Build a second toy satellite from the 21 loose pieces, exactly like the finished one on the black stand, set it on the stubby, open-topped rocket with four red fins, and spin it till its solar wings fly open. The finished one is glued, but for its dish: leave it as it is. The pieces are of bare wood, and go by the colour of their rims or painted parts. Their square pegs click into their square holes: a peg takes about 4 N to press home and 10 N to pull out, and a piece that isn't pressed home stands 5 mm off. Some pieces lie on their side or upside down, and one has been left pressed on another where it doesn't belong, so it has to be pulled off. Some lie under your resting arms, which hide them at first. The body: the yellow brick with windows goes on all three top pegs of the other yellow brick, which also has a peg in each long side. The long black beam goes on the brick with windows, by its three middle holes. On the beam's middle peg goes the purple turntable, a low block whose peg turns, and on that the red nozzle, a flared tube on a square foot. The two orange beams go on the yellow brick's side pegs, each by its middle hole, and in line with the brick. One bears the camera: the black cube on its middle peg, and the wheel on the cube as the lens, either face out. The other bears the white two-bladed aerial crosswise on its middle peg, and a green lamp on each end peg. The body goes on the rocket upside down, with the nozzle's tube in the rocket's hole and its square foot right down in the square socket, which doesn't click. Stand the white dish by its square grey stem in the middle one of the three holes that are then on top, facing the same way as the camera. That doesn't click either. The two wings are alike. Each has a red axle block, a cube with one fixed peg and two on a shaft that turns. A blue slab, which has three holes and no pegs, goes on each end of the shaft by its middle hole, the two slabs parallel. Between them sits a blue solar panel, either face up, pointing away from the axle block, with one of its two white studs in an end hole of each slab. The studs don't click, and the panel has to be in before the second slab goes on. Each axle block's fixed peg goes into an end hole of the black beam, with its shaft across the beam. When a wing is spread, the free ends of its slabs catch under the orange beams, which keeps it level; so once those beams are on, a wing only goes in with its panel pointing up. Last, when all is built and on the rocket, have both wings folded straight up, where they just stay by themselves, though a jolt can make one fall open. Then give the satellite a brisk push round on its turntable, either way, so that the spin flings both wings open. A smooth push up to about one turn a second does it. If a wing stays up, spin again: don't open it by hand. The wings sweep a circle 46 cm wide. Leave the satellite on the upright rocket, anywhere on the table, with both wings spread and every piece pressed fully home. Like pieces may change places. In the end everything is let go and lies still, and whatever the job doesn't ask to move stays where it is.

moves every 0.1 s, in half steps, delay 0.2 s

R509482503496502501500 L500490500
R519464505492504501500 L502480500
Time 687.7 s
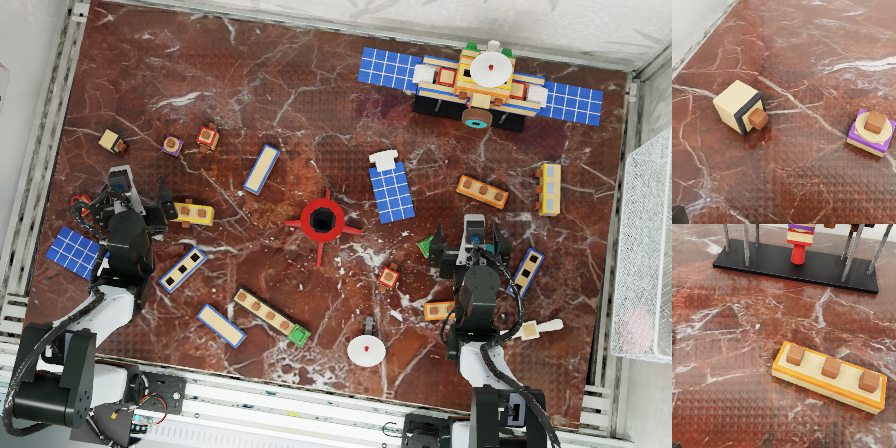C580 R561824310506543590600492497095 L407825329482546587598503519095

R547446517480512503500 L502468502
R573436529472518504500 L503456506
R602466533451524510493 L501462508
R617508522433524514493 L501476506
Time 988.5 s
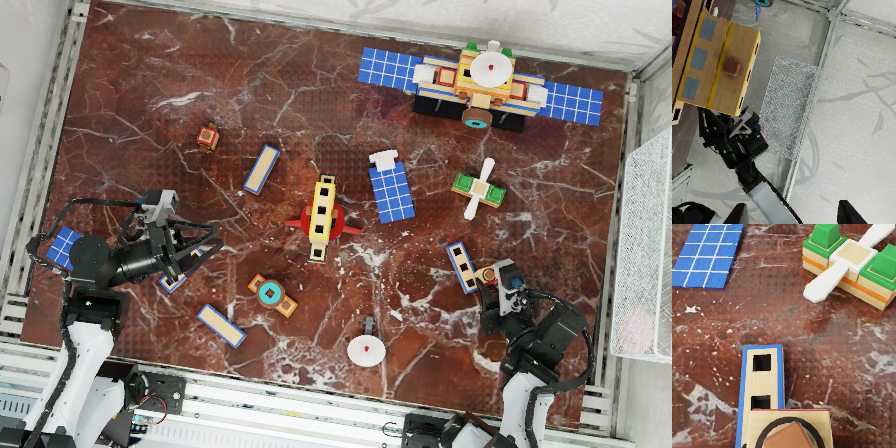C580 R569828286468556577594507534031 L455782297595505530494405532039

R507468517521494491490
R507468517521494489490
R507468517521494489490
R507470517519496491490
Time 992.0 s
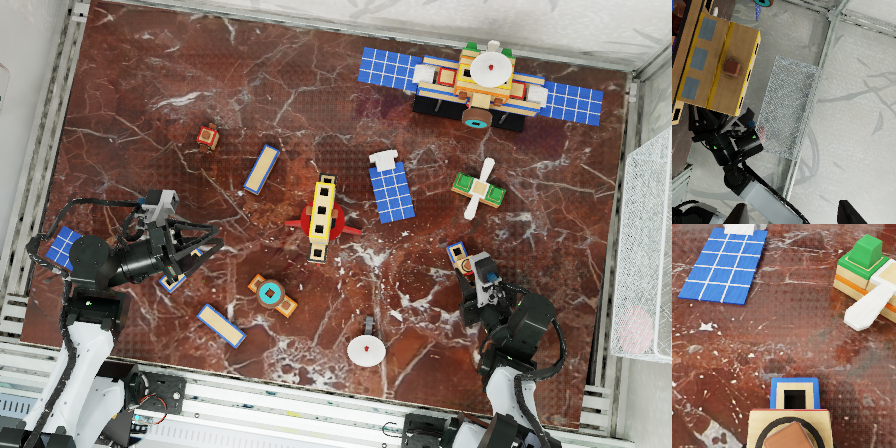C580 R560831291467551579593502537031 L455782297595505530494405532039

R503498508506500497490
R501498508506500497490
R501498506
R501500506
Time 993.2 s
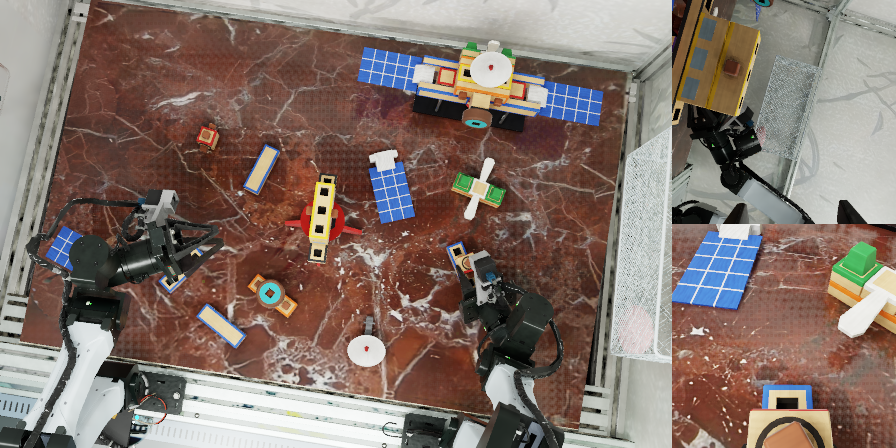C580 R561831292468549581593500537031 L455782297595505530494405532039

R497508496496500501490
R497510496
R500508498496500503490
R500508498
R499508496
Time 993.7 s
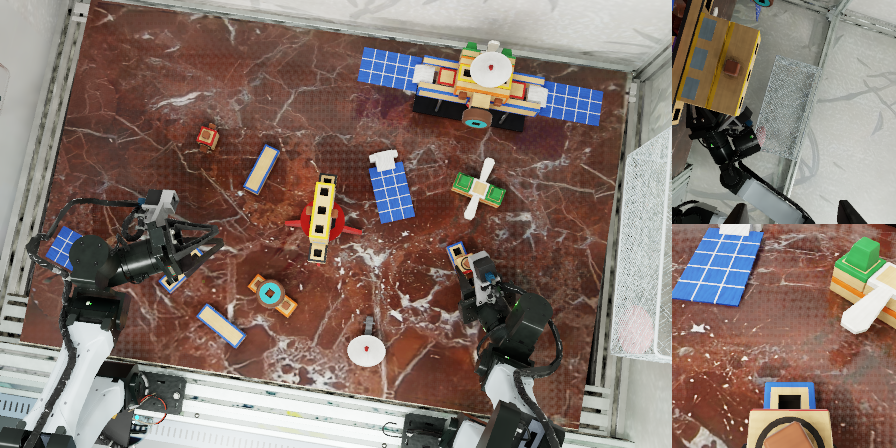C580 R561832292468550581593500537031 L455782297595505530494405532039

R499508496494500503490
R499508494494500503490
R499508494494500503490
R499508494494500503490
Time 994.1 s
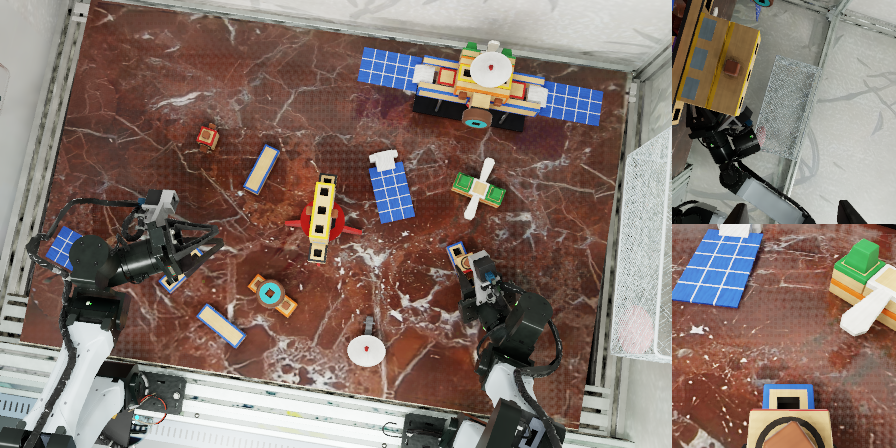C580 R561832292468550581593500537031 L455782297595505530494405532039

R499508494494500503490
R497508494494500503490
R497508494
R497508494
R497508494
R497508494
R497508494
R497508494
R497508494
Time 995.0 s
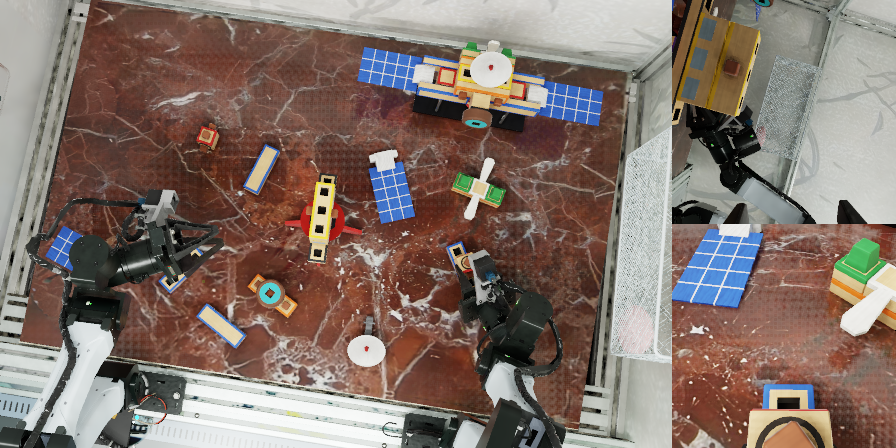C580 R560832292468550580593500537031 L455782297595505530494405532039

R497508494
R499506494
R499506496
R499504496
R500508498500500498490
R500510500504500497490
R500510500
R502512498
R501510496
R501512494
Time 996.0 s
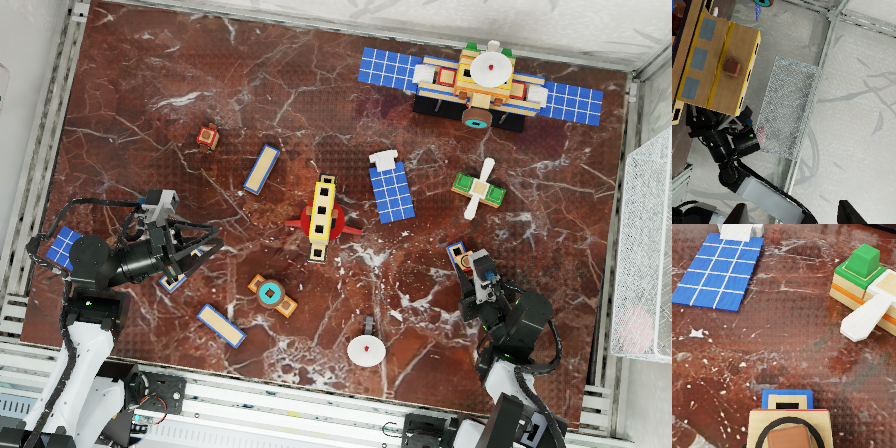C580 R560832293467548581593499538031 L455782297595505530494405532039

R501512492
R501512492
R501512492
R501512492
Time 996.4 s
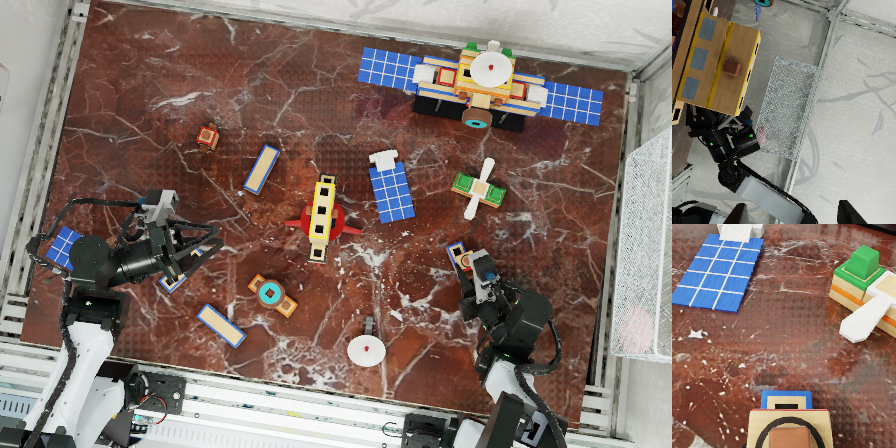C580 R560832293467548581593499538031 L455782297595505530494405532039

R499506494
R500498498498500500490
R502488498
R506474499
R506474501502502498490
R511474504503504495490
R514474512507504493490
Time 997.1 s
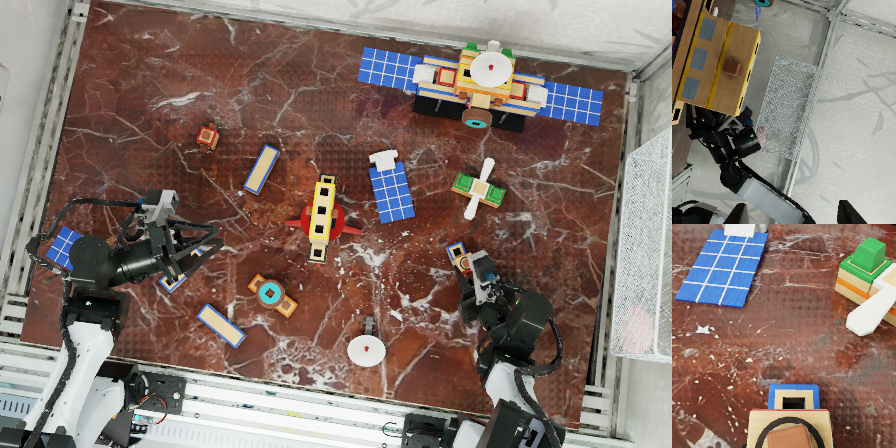C580 R559832291466551579593503538031 L455782297595505530494405532039

R517472518511504492490
R517478518511502492490
R515484518511502492490
R515490516511502492490
